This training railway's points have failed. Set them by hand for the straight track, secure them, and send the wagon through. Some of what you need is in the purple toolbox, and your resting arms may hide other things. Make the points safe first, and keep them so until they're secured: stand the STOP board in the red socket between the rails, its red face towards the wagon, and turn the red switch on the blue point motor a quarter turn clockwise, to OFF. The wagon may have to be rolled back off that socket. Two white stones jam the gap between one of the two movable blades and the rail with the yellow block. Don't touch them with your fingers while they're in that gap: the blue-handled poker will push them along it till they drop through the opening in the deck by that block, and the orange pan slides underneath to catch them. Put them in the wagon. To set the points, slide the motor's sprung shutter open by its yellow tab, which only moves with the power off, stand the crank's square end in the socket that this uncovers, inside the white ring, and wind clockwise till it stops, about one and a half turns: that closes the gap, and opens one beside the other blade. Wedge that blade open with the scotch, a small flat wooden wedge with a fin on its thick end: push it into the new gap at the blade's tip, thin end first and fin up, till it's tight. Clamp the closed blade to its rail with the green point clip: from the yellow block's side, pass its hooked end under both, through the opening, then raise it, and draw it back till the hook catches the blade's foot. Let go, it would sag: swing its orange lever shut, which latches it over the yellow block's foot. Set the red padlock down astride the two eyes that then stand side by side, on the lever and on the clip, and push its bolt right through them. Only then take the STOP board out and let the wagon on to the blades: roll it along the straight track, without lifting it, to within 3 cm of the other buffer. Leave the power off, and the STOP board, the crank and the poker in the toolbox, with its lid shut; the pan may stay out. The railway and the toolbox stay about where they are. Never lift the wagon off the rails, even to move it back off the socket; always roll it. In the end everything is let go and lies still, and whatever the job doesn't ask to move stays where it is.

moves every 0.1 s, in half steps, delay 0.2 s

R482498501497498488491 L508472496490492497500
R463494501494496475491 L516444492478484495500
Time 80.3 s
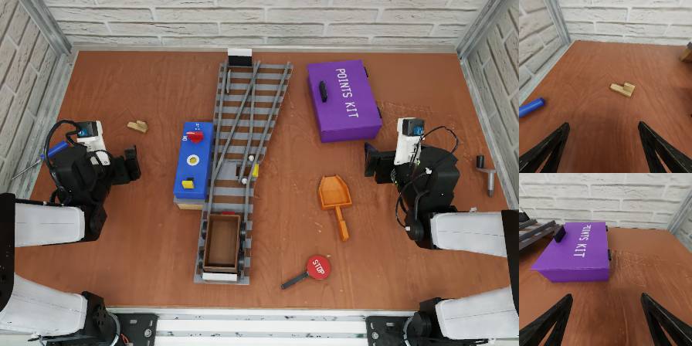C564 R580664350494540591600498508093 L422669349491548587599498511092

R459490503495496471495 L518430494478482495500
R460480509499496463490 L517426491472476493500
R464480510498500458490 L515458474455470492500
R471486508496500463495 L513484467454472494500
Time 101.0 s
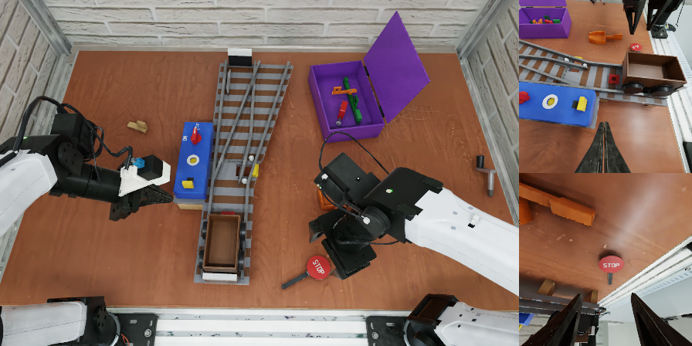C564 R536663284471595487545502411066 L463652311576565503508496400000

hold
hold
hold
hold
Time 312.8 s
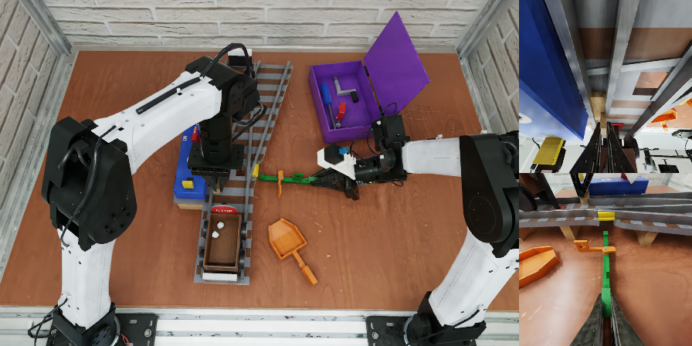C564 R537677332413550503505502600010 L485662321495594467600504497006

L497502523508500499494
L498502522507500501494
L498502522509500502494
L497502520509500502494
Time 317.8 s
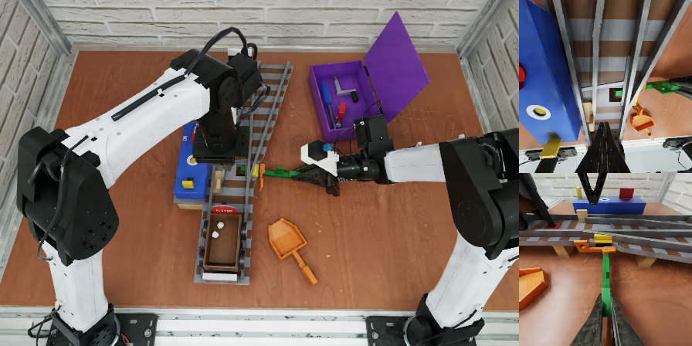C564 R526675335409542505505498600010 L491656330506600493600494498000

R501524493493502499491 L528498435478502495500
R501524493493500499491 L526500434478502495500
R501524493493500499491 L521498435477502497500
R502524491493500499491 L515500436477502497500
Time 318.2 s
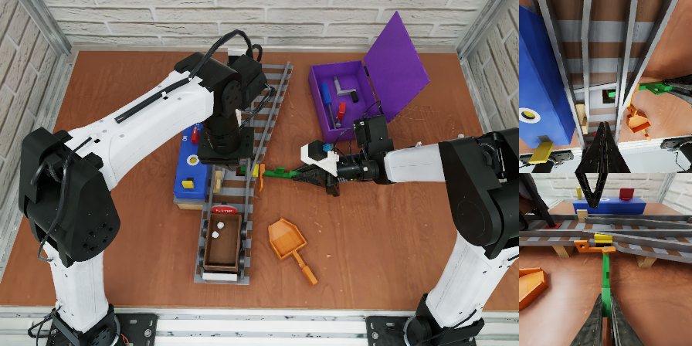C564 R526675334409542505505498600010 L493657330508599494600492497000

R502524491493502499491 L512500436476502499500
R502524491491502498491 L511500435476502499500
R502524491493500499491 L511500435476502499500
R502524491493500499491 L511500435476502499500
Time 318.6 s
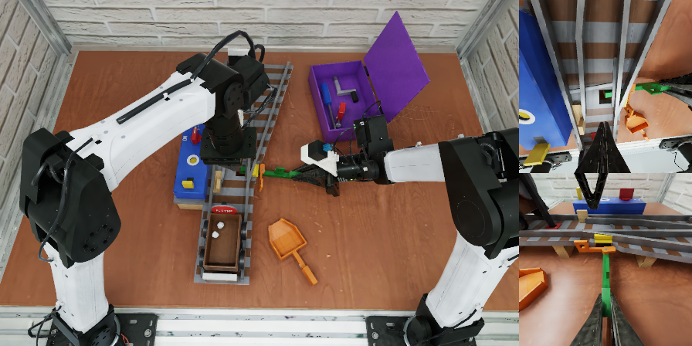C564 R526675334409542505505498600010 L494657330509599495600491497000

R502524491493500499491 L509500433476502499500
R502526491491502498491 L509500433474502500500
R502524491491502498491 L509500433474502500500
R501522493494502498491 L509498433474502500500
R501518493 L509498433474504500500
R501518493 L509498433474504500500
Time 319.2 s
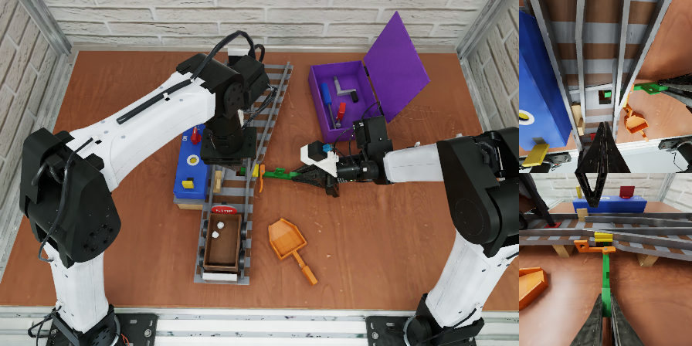C564 R526675334409542504505499600010 L495657330509599495600491498000

R501518493 L509498433474504500500
R501518493 L509498433474504500500
R502518494 L509498433474504500500
R501516496 L507498439477502500500
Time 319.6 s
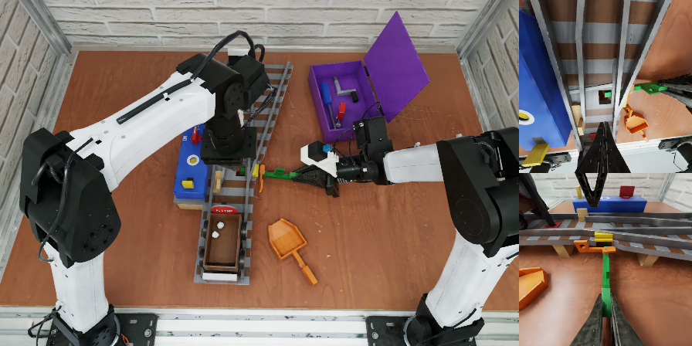C564 R526676334409542505505500600010 L495657330509599494600490498000

R500512497 L499500453482500501500
R500508500 L494500469486498502500
R500508500 L490500477490498503500
R500508500 L491498480492498504500
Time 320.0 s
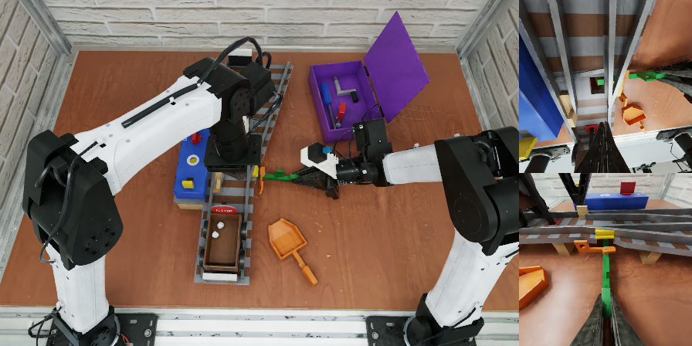C564 R526677333409542504505501600010 L497656325510599488599489496000

R500508500 L491498483493500502500
R500508500 L491498483493500502500
R500508500 L491498483493500502500
R500508500 L491498483493500502500
R500506500 L491498483493500502500
L491498483493500502500
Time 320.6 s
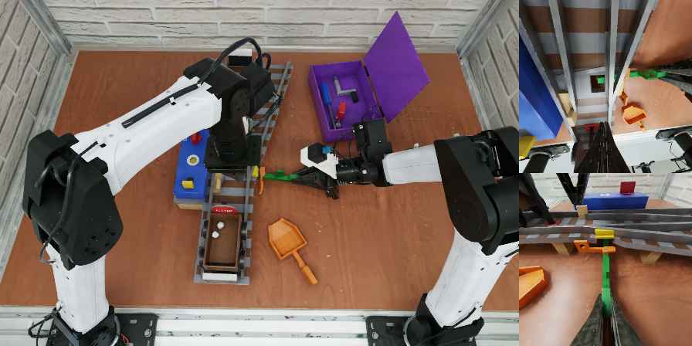C564 R526677334409542504505501600010 L497657324510599487599489497000

L492498484493500502500
L495496491
L497496495
L500496497
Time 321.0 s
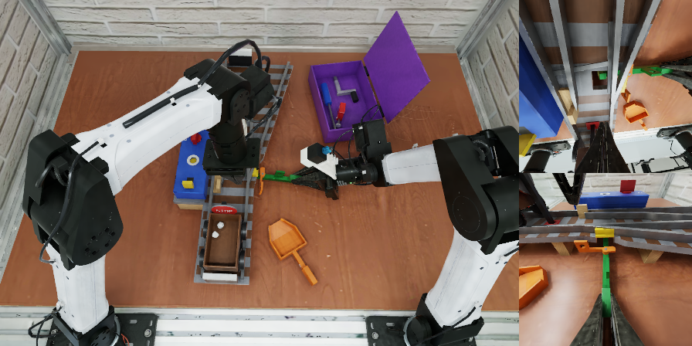C564 R526677333409542504505502600010 L496657323509598484600490497000

L500496500
L500496500
L500496500
L500496500
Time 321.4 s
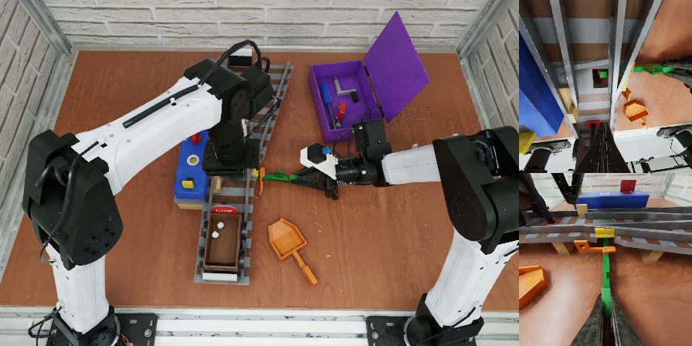C564 R526677333409542504505502600010 L496657322509598484600491497000

L500496500
hold
L500496500
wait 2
R494494498499498507491
R490488497500498516491
R490480497499498517491
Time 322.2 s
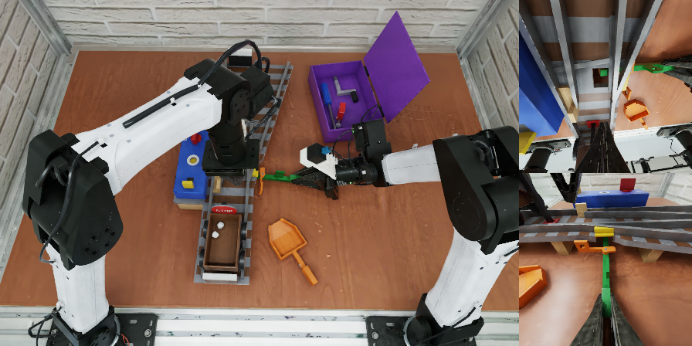C564 R526678334410543505506501600010 L496657322509598483600491497000

R490472497501496518491
R491470498502496514491
R494476498501496511491
R495480496501496508491
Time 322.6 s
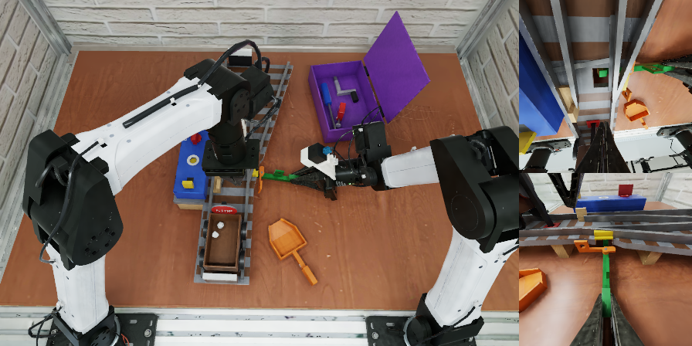C564 R525677334408539505507502600010 L496657322509598483600491497000

R495482496501496508491
R495482496501496508491
R497482495501496508491
R497484495502496507491
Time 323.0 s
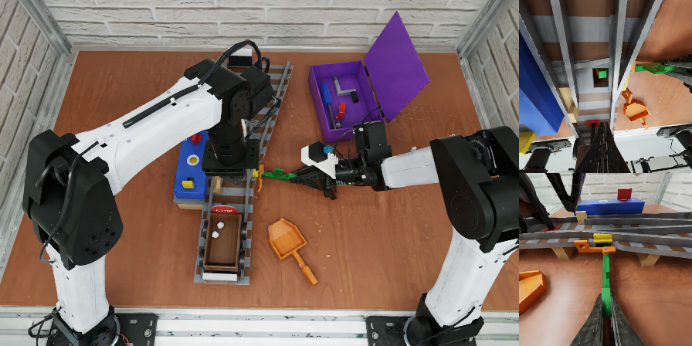C564 R525676334408538505507502600010 L496657322509598483600491497000

R497484495502496507491
R497484498502496507491
R497484498502496507491
R495484496502496507491
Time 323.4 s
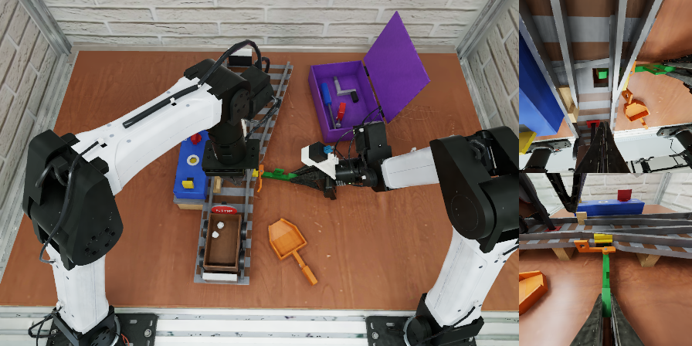C564 R525676334407537505507502600010 L496657322509598483600491497000

R495484496502496507491
R497484495501496506491
R497484495501496506491
R497484495501496506491
R497484495501496506491
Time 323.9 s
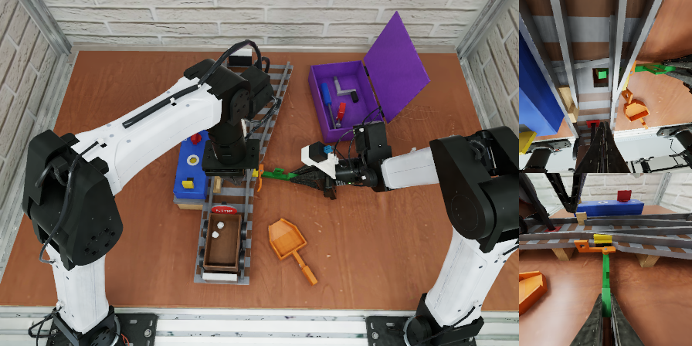C564 R525676334407537506507502600010 L496657322509598483600491497000

R498484496501496506491
R497484495501496506491
R498486496501496506491
R498486496501496506491
R498486496501496506491
R498488496
R498488499
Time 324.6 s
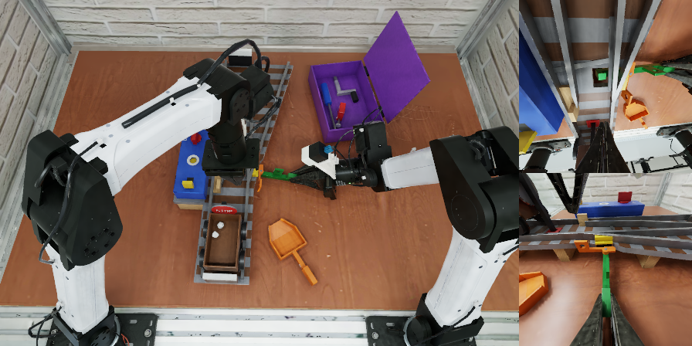C564 R525676334407536505506502600010 L496657322509598484600490497000

R498488499
R498488499
R500484497
R500480497
R500480497
R500480497
R506476499503498500491
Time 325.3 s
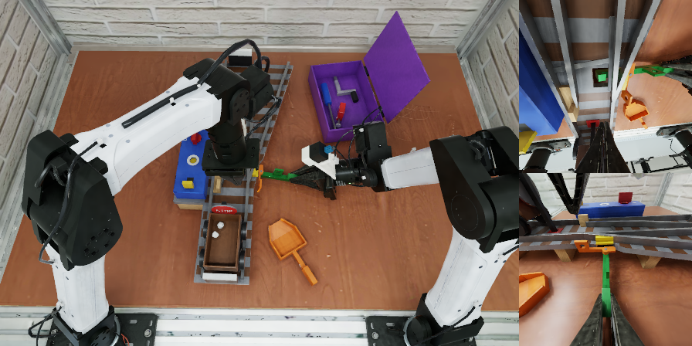C564 R525676333407536505506503600010 L496657322509598484600490497000

R511472499502498497491
R516468500503498492491
R519466505506498489491
R517468508506498482491
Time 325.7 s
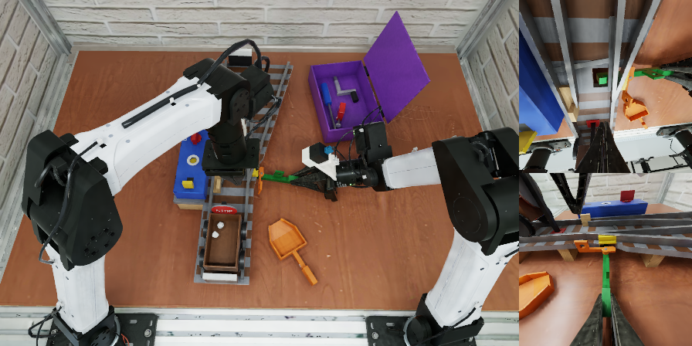C564 R525675332407537503505505600010 L496657322509598484600490497000

R517470508505500478491
R514468508506500477491
R513468506504500475491
R513468506504500475491
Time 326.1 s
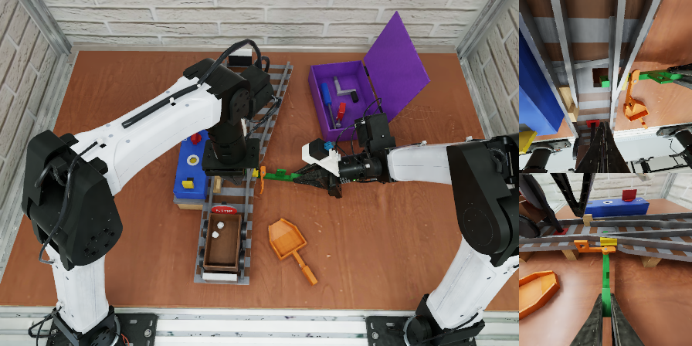C564 R526672332410543502504504600010 L496657322509598484600490497000

R512468504503500474491
R512474504503500480491
R512480504503500487491
R510486503503500492491
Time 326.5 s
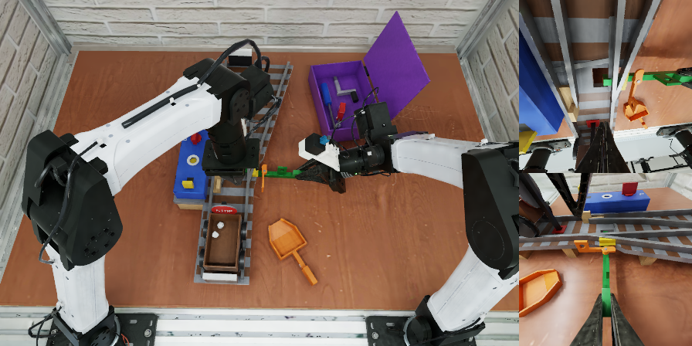C564 R528669332416554502504504600010 L496657322509598484600490497000

R509488502504500495491
R508488503504500495491
R508488503505500497491
R508488503504500495491
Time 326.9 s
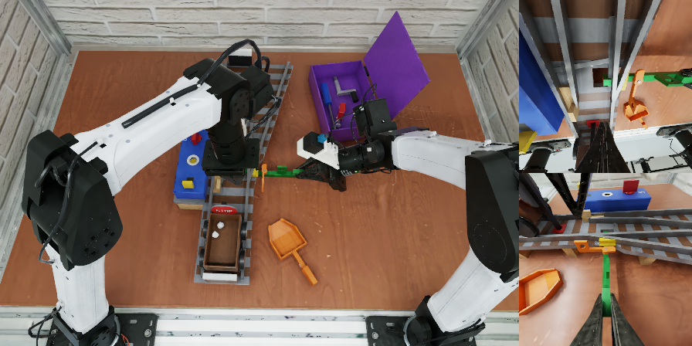C564 R528668332417556502504503600010 L496657322509598484600490497000

R508488503504500495491
R508488503504500495491
R509486505505500497491
R509488505504500495491
R506488502
R506488502
R506490502
R506490502
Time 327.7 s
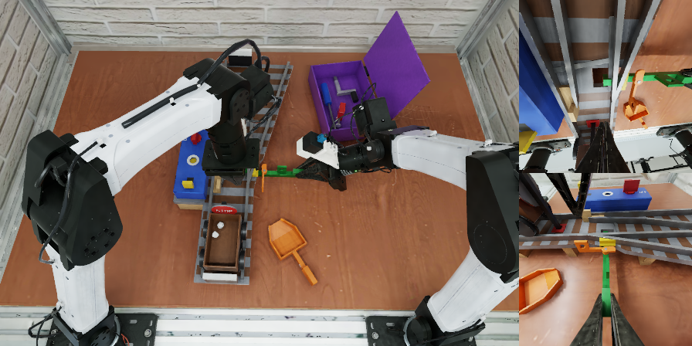C564 R528668333418557501504503600010 L496657322509598484600490497000

R506490502
R506490502
R506490502
R506490502
R506490502
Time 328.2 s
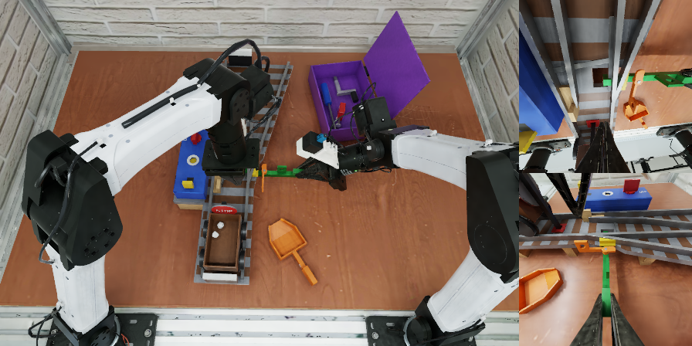C564 R528668333418557501503503600010 L496657322509598484600490497000

R506492502
R504492501
R504492501
R504492501
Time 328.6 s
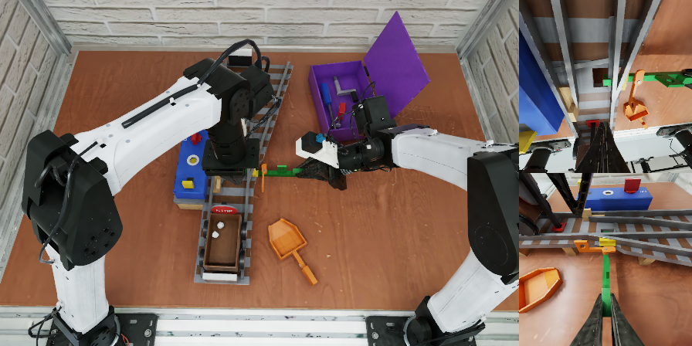C564 R528668333419558502503502600010 L496657322509598484600490497000

R504492501
R504492501
R504494501
R504494501
R504492501
R504492501
R504494501 L508504503510496487500
R504492501 L513508506518494474500
R504492501 L519514508524490463500
R504492501 L529514518529488457500
R504494501 L536516531532486454500
R504492501 L540518537533486452500
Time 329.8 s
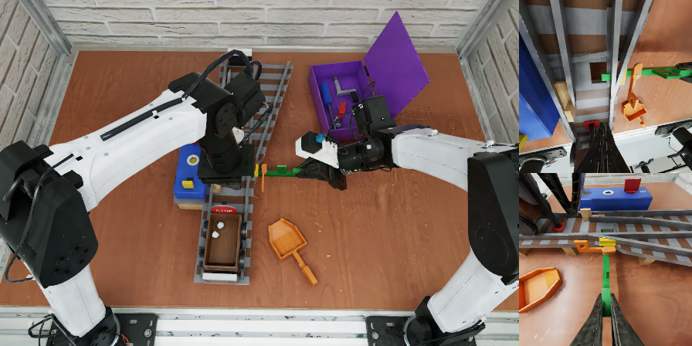C564 R528668333419558502503502600010 L496657320519598490598481498000

R504492501 L541516538534486450500
R504492501 L543510539535486449500
R504494501 L544512535529488460500
R504494501 L545514533522492469500
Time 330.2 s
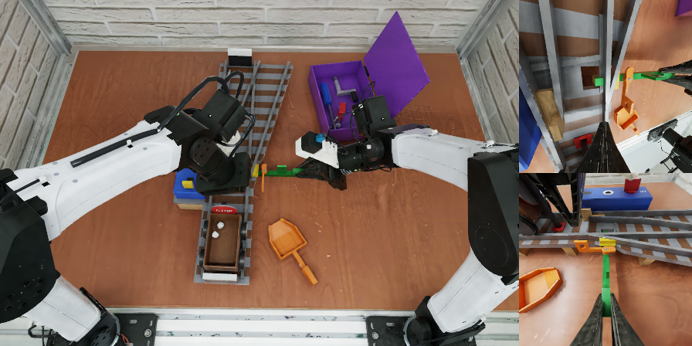C564 R528668333419558502503502600010 L498661319538592504593462500000

R504494501 L550510527516494480500
R504494501 L548512513511496486500
R504494501 L550516501506498492500
R504494501 L548522497
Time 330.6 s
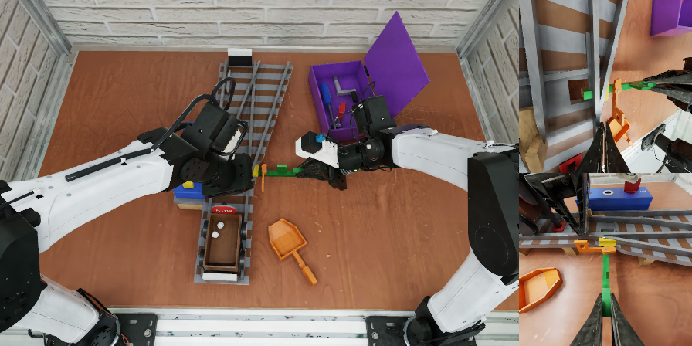C564 R528668333419558502503501600010 L502662323549586515587450499000

R504494501 L543526503
R506494502 L545524510
R504494501 L551514522
R504494501 L555508528504496495500
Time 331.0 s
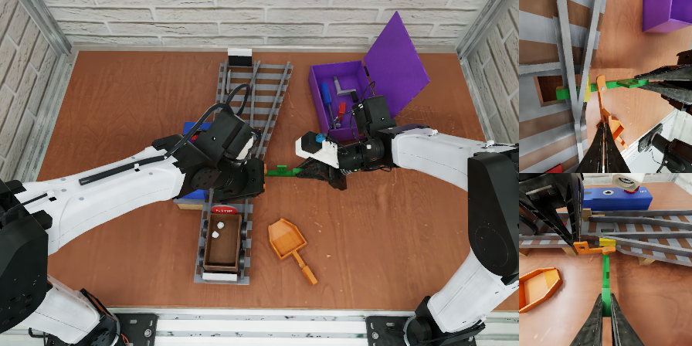C564 R528668333419558502503501600010 L508663321551585515586449498000

R504494501 L552508534504496495500
R504494501 L547508537505496497500
R504494501 L538508530
R504494501 L529510531
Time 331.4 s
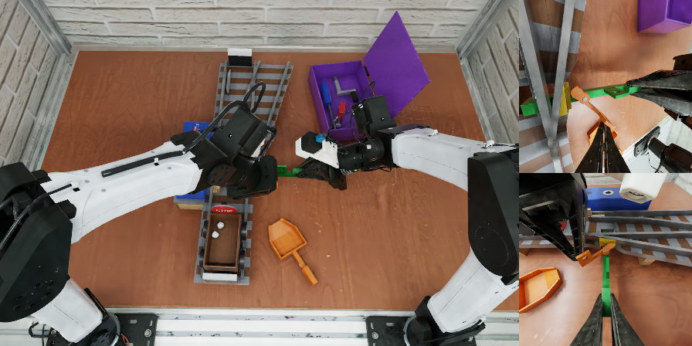C564 R528668333419558502503501600010 L514663323551585514586449499000

R504492501 L526510531
R504494501 L526512535
R504494501 L522512530
R504494501 L516514528
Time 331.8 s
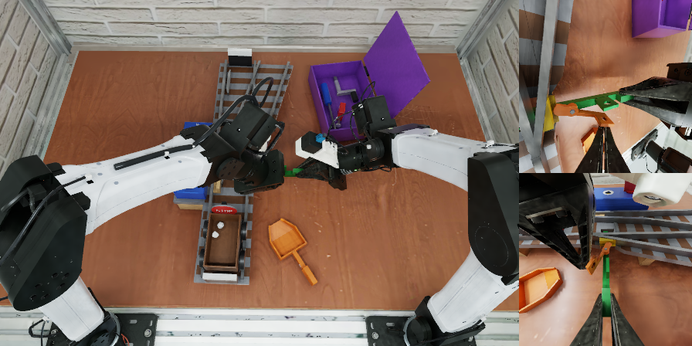C564 R528668333419558502503501600010 L518663325551584515585448499000

R504494501 L515514530
R504494501 L515514532
R504494501 L514516534
R504494501 L511518531
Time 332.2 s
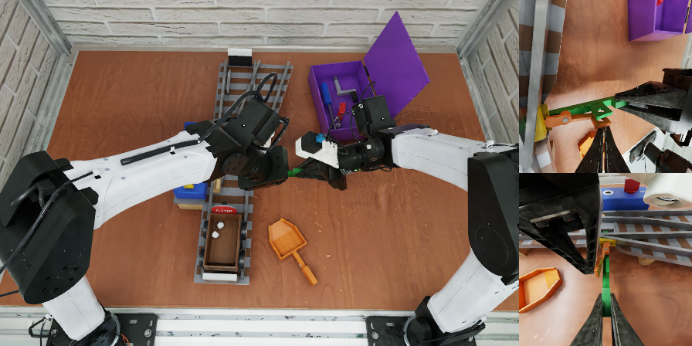C564 R528668333419558502503501600010 L520663327552584515585448499000

R504494501 L506518528
R504494501 L503518525
R504494501 L503518522
R504494501 L503518522
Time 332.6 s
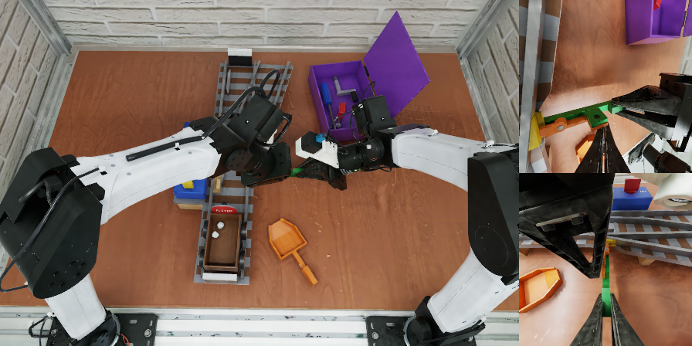C564 R528668333419558502503501600010 L521662329552584515585448499000

R504494501 L503518522
R504494501 L503518522
R504494501 L503518522
R504494501 L502516520
R504494501 L501512521
R504494501 L500506523506498499500
